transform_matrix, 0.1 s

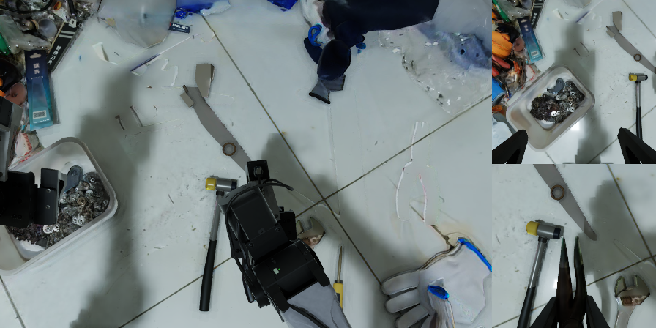R 285 -38 110, 40 13 -91, 24 -97 -4, 28. L 280 273 299, 46 0 -89, -2 -100 -1, 92. Camera 188 -31 887, 24 3 -97, 12 -99 0
right matrix: 0.886 0.237 0.398 0.285 0.200 -0.971 0.132 -0.038 0.417 -0.038 -0.908 0.110; gripper: 0.028
left matrix: 0.887 -0.017 0.461 0.280 -0.021 -1.000 0.003 0.273 0.461 -0.012 -0.887 0.299; gripper: 0.092

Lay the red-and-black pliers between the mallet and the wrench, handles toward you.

right matrix: 0.886 0.012 0.464 0.261 -0.014 -0.998 0.053 -0.041 0.464 -0.053 -0.884 0.075; gripper: 0.000
left matrix: 0.887 -0.018 0.462 0.280 -0.022 -1.000 0.002 0.273 0.462 -0.012 -0.887 0.299
